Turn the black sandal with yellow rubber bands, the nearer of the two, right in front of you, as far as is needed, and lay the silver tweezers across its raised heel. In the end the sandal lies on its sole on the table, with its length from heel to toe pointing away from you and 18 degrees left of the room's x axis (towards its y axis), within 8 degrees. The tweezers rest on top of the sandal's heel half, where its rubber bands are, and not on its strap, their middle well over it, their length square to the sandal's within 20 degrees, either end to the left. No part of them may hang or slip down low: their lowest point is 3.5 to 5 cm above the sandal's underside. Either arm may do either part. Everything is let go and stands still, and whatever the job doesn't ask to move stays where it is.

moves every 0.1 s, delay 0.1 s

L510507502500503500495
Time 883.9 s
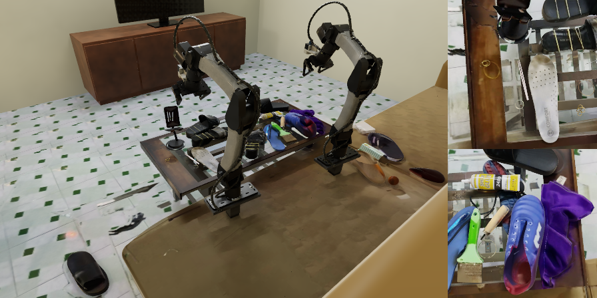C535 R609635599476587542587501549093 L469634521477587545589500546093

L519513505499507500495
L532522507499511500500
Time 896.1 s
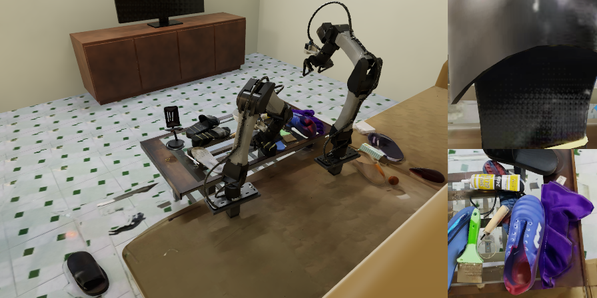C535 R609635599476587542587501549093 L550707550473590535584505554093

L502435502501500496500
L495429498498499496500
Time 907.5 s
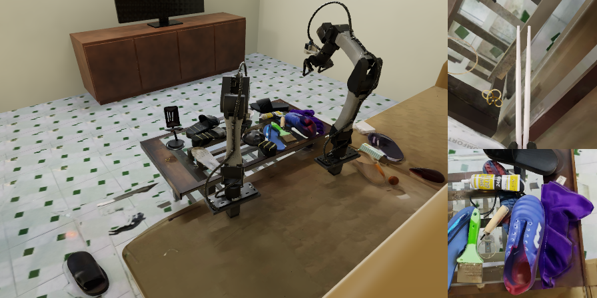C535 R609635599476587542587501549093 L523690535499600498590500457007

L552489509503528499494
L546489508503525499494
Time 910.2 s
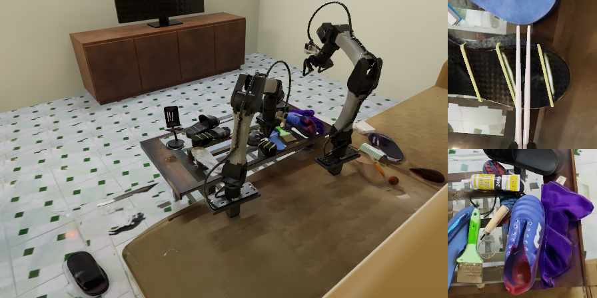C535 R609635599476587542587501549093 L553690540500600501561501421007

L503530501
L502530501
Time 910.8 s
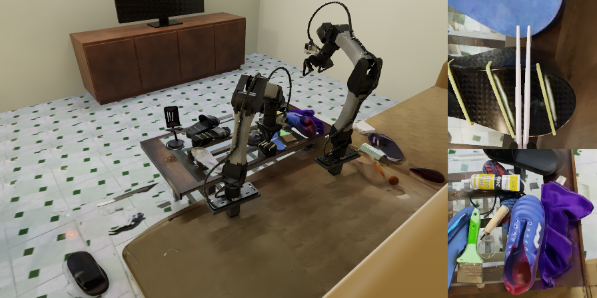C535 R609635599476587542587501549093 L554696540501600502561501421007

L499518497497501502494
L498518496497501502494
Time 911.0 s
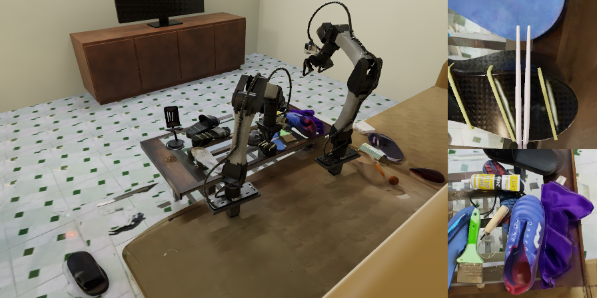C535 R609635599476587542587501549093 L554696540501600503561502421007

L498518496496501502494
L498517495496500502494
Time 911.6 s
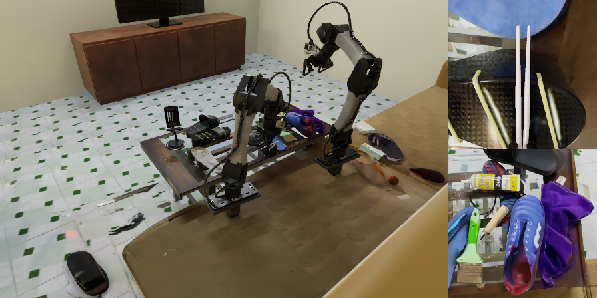C535 R609635599476587542587501549093 L554700539499600500561500421007

hold
hold
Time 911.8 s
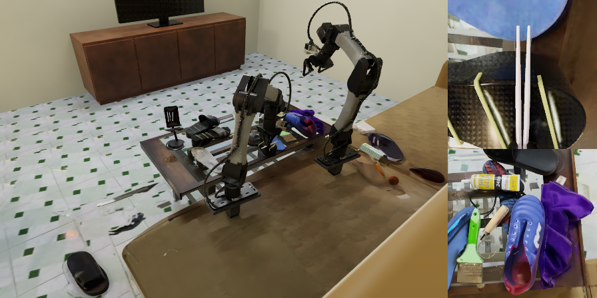C535 R609635599476587542587501549093 L554700540500600500561500421007

hold
hold
L500499499499500500539
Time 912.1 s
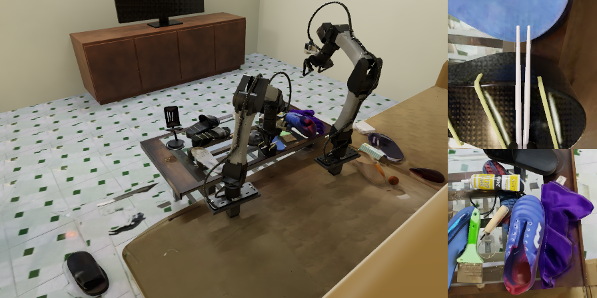C535 R609635599476587542587501549093 L554700540500600500561500421007

L500497499499500500539
L500492500500500500526
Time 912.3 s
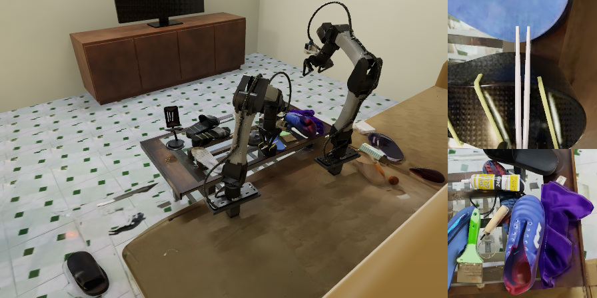C535 R609635599476587542587501549093 L554700540499600501561501421032

L502487498
L502479498
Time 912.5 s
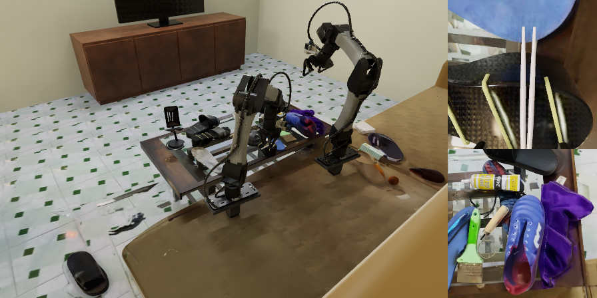C535 R609635599476587542587501549093 L554700540499600501561502421045

L502471500
L502461501
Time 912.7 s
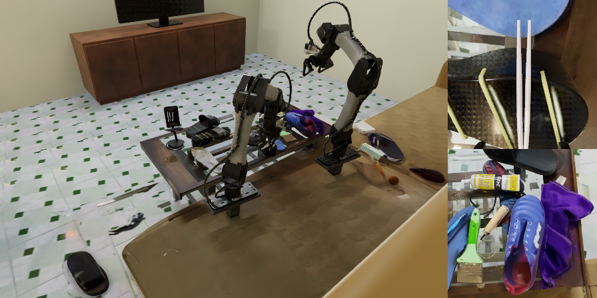C535 R609635599476587542587501549093 L554699540498600500561501421045

L501454499
L500451497
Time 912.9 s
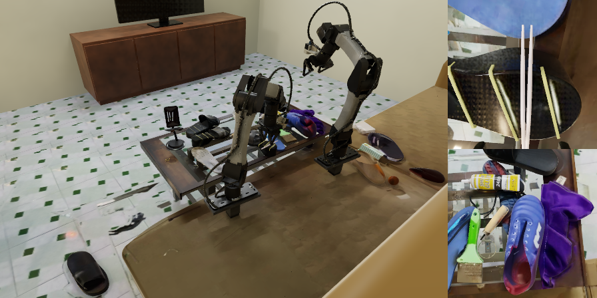C535 R609635599476587542587501549093 L554695541498600501561502421045

L499450495
L498454493
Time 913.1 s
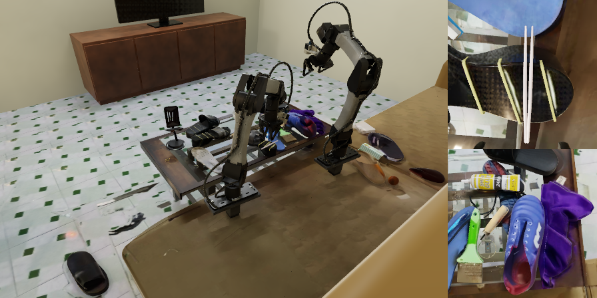C535 R609635599476587542587501549093 L555689542498600501561502421045

L497458493
L497464492
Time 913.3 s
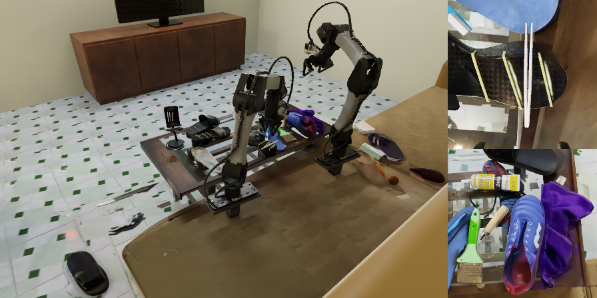C535 R609635599476587542587501549093 L555684542498600501561502421045

L498467493
L498474494
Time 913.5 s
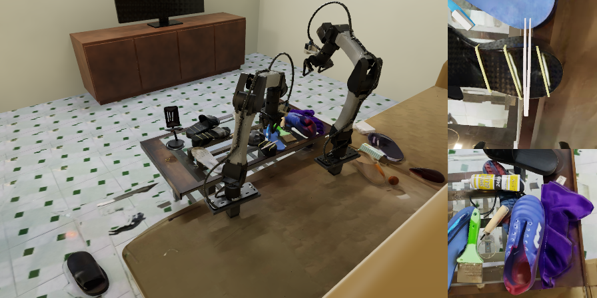C535 R609635599476587542587501549093 L555681541498600500561501421045

L498479495
L499483495
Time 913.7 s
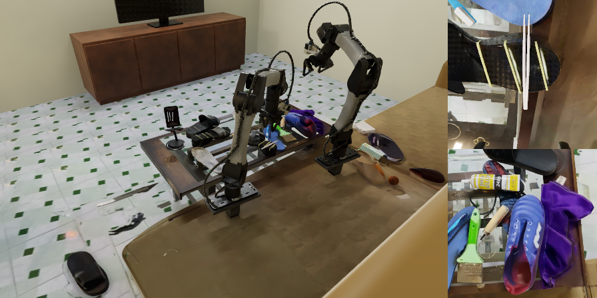C535 R609635599476587542587501549093 L554679541498600500561501421045

L499484496
L500484497502500497500
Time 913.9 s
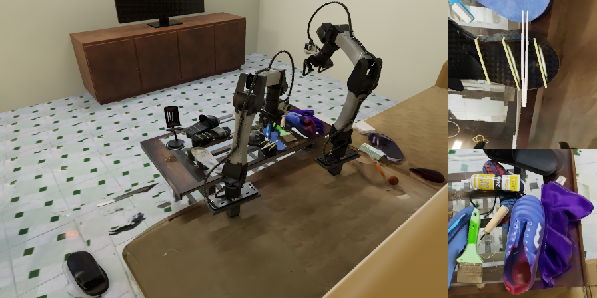C535 R609635599476587542587501549093 L554679541497600499561501421045

L501484498502500497500
L501485499502500497500
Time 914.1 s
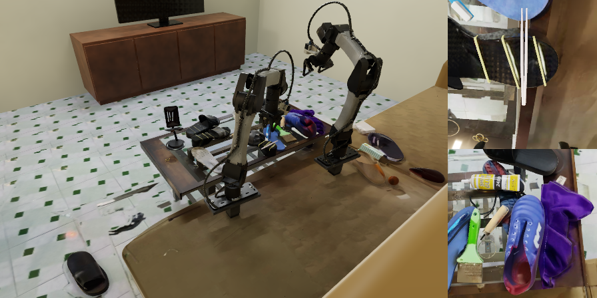C535 R609635599476587542587501549093 L554678540497600499561501421045

L501489499
L500496499
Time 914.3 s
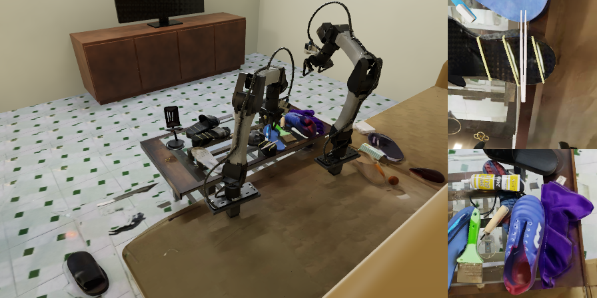C535 R609635599476587542587501549093 L554676540499600500561501421045

hold
L500502500
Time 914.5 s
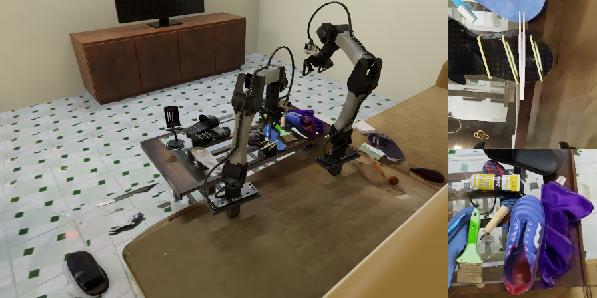C535 R609635599476587542587501549093 L554674540500600501561501420045

L500502501
L500502501
L500502501
L500502501
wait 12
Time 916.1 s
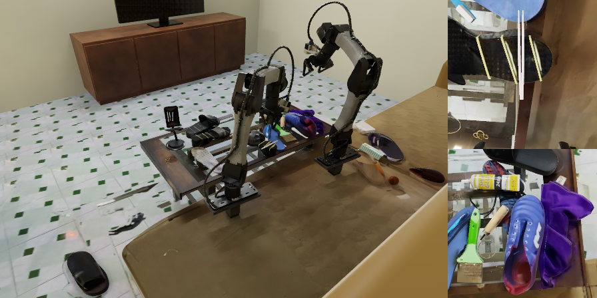C535 R609635599476587542587501549093 L554675540500600500561500420045

hold
hold
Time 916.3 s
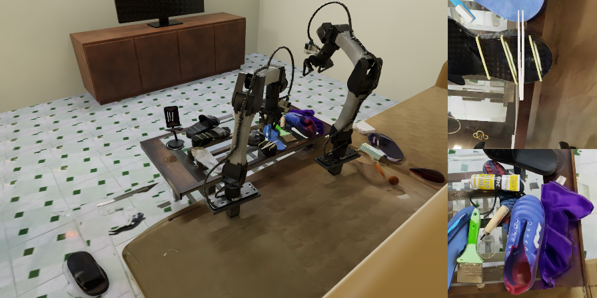C535 R609635599476587542587501549093 L554675540500600500561500420045

done
